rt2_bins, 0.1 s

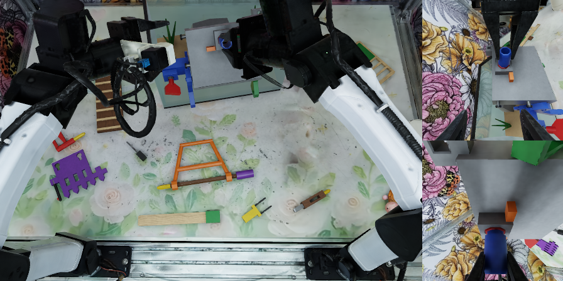R 399 -17 300, 54 57 -61, -68 -12 -72, 23. L 381 99 329, 52 -78 -34, -66 -12 -74, 61. Camera -1 3 844, 34 2 -94, 1 -100 -2

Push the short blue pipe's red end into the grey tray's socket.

0 129 128 127 128 128 128 255 128 128 128 128 128 128 89
